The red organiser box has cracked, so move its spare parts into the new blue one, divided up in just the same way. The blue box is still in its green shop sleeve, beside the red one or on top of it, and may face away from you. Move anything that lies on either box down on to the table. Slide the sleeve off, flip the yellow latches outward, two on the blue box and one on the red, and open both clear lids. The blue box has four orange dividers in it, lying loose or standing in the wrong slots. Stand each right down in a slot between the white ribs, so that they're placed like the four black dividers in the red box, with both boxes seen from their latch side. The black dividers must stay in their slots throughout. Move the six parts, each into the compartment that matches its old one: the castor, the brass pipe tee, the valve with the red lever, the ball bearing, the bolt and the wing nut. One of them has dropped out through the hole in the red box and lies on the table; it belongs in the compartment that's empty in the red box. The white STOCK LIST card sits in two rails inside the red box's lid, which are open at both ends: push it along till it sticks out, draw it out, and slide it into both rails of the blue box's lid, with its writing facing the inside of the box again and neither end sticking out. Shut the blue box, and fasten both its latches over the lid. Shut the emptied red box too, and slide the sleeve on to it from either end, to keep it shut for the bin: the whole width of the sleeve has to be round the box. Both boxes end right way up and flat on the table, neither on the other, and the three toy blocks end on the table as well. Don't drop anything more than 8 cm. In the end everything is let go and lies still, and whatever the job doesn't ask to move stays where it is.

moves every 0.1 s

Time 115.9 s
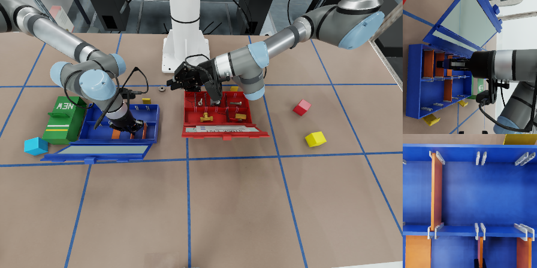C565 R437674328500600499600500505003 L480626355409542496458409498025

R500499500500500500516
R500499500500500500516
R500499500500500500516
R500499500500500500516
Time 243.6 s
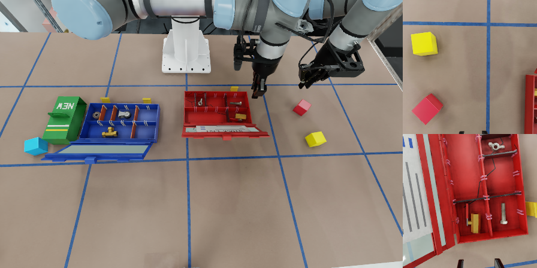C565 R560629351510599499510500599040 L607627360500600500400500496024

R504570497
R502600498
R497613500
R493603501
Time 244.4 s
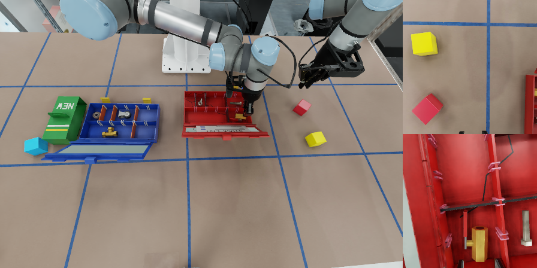C565 R560661351511599499510500599040 L607627360500600500400500496024

R496509500
R497506500
R497504500
R498502500
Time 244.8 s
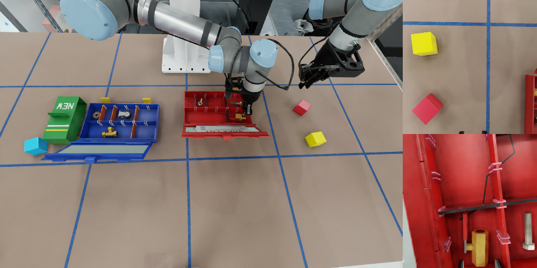C565 R560663351511599499510500599040 L607627360500600500400500496024

hold
hold
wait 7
R503505499
R505510498
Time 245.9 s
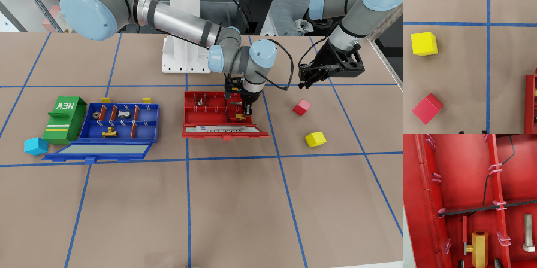C565 R559664351510599499510500599040 L607627360500600500400500496024

R505516498
R505519499
R504522499
R502523500
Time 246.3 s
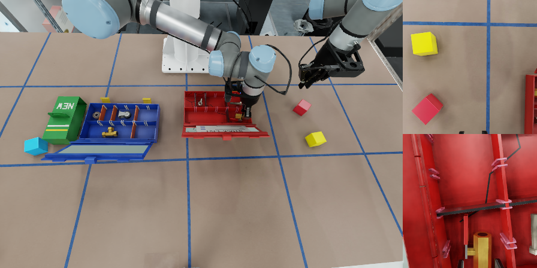C565 R560668351510599499510500599040 L607627360500600500400500496024

R502524500
R501521500
R501517501
R501513501
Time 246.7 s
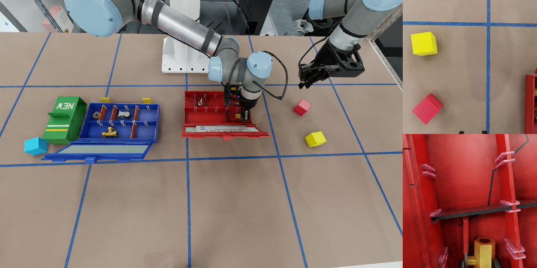C565 R560673351510599499510500599040 L607627360500600500400500496024

R501510501
R501509501
R502506500
R502504500
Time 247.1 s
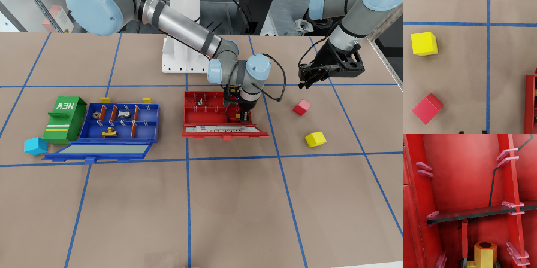C565 R560675351510599499510500599040 L607627360500600500400500496024

R502501500500500500461
R501499500500500500461
R501499501500500500461
hold
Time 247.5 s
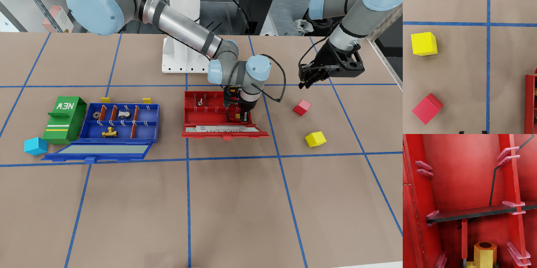C565 R560676351510599499510500599037 L607627360500600500400500496024

R501494501500500500463
R501490500500500500463
R501485500500500500463
R499482500
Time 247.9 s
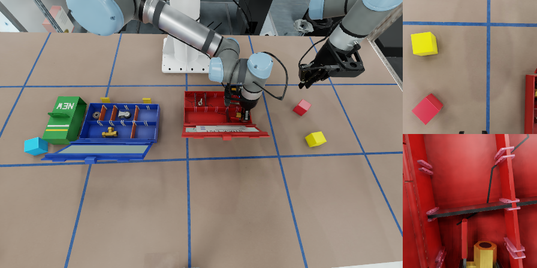C565 R561673351510599499510500599037 L607627360500600500400500496024

R498480499
R498479498
R498478498
R498477498
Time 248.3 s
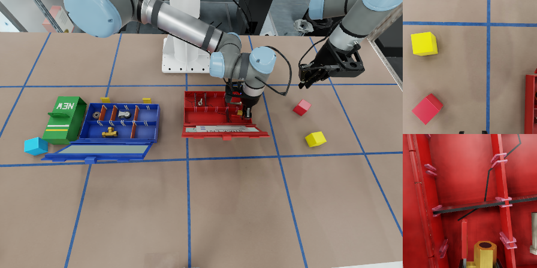C565 R561668351510599499510500599037 L607627360500600500400500496024

R498477498
R498477498
R498483498
R498489498
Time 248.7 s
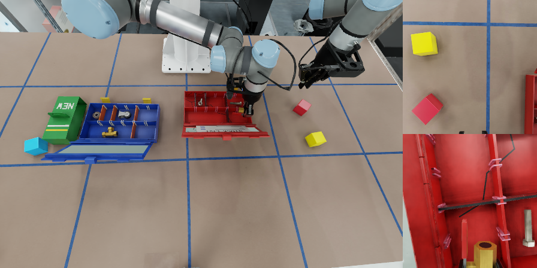C565 R561663351510599499510500599037 L607627360500600500400500496024

R498494499
R498498499
R498500499
R499501499
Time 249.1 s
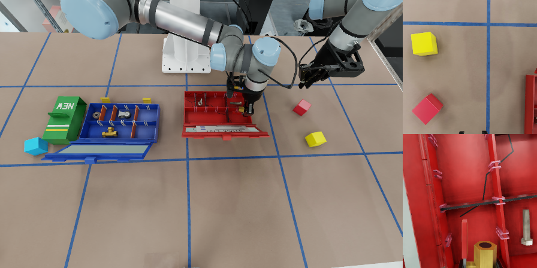C565 R561661351510599499510500599037 L607627360500600500400500496024

R499502499
hold
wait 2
R497501499
R487500497
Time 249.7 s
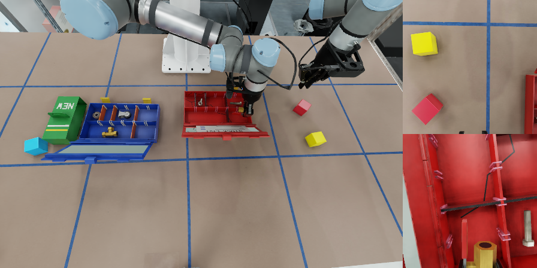C565 R560662351510599499510500599037 L607627360500600500400500496024

R473499493
R455496490
R437493487
R420488487
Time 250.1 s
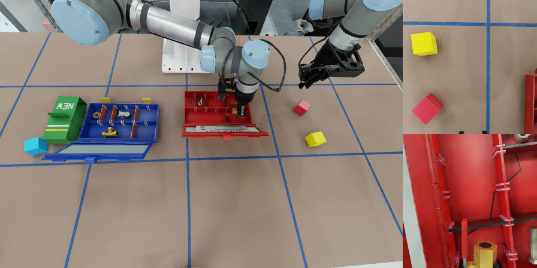C565 R551662349510599499510500599037 L607627360500600500400500496024

R407483489
R398478492
R396474496500501501490
R401472500
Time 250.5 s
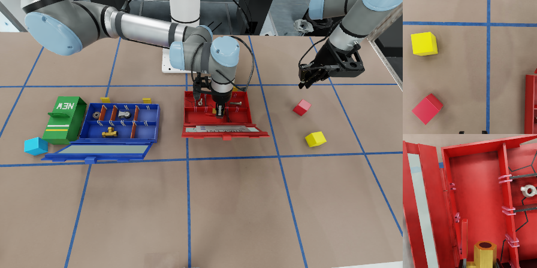C565 R528658346510600499510500599037 L607627360500600500400500496024

R414472503
R434477504
R456483504
R475489503
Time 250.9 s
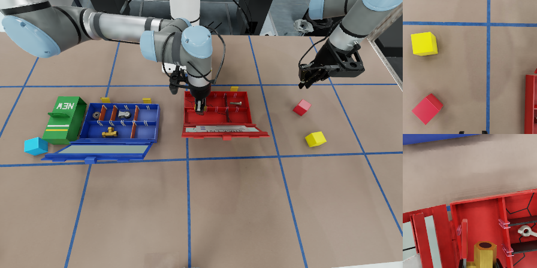C565 R510652346509600499511500599037 L607627360500600500400500496024

R487493502
R494496501
R497497501
R499498500
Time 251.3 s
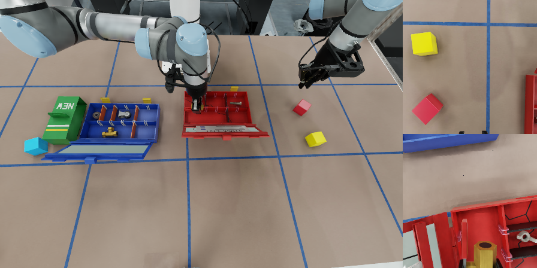C565 R508651347509600499511500599037 L607627360500600500400500496024

hold
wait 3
R486505493
R447517477
R397529458
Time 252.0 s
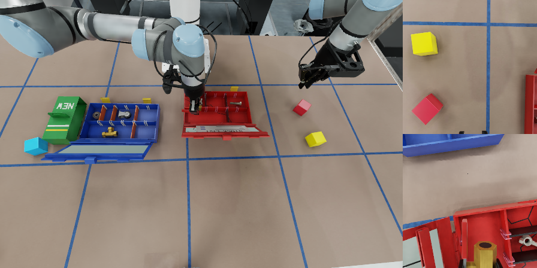C565 R504652345509600499511500599037 L607627360500600500400500496024

R404526461
R371528455
R401519468
R387517469500500499490
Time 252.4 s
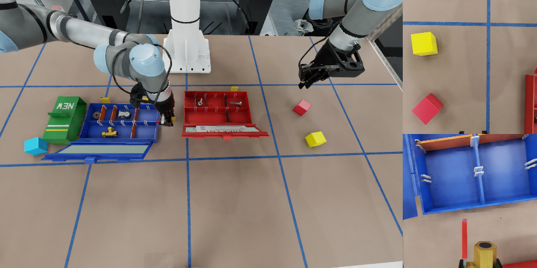C565 R477659335509600499511500599037 L607627360500600500400500496024

R400512475
R424508482
R450505489
R472502495
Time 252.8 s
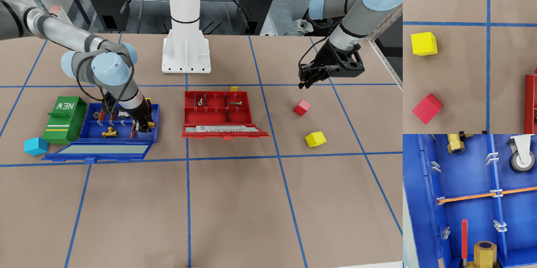C565 R457661330510600499511500599037 L607627360500600500400500496024

R487501498
R494501499
R498500499
hold
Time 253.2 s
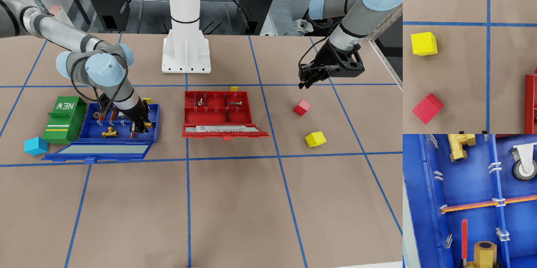C565 R455662329510600499511500599037 L607627360500600500400500496024

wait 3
R500506500
R500511500
R500517500
R500521500
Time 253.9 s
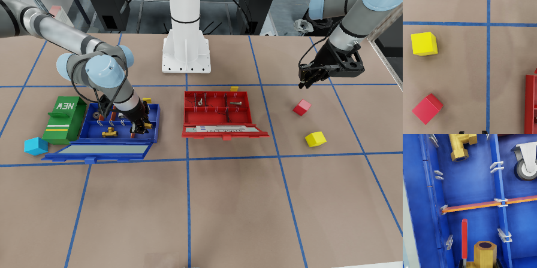C565 R455663329510599499511500599037 L607627360500600500400500496024

R500524501
R500525501
R500526501
R500526501
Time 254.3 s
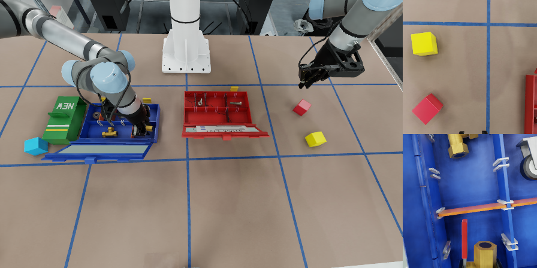C565 R455669329510599499511500599037 L607627360500600500400500496024

R500521501
R501517501
R501513501
R501511501
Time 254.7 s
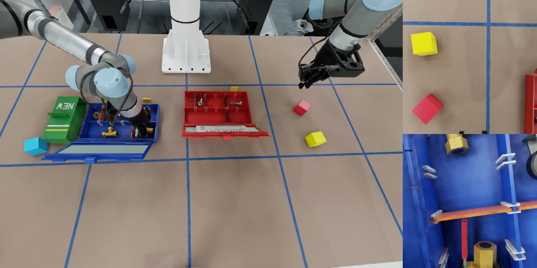C565 R454673329510599499511500599037 L607627360500600500400500496024

R501509501
R501507501
R501505501
R501503501500501500514
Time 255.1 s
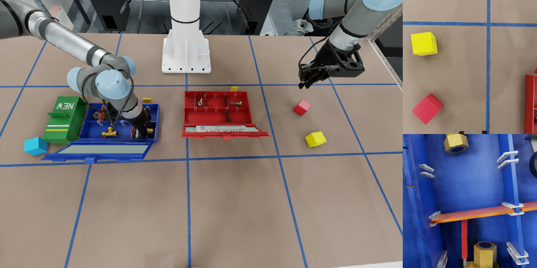C565 R454675329510599499511500599037 L607627360500600500400500496024

R501501501500501500507
R501500501500501500507
R501500501500500500507
R501494501500500500506
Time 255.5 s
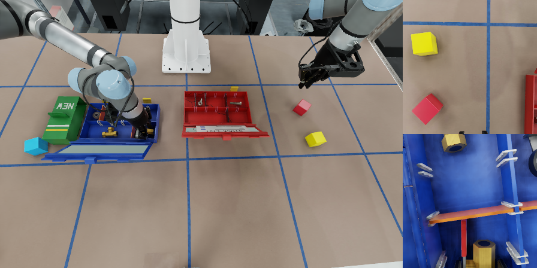C565 R455675329510599499512500599045 L607627360500600500400500496024

R500488500
R500482500
R500481500
R499478499
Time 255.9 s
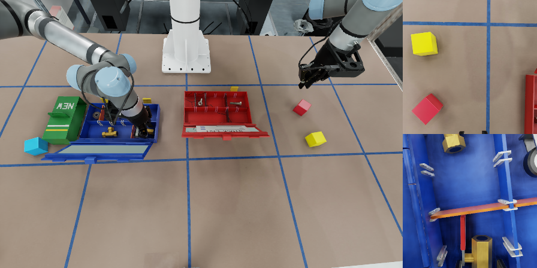C565 R455672329510599499512500599044 L607627360500600500400500496024

R498478499
R498476499
R497479499
R498480499500500500479
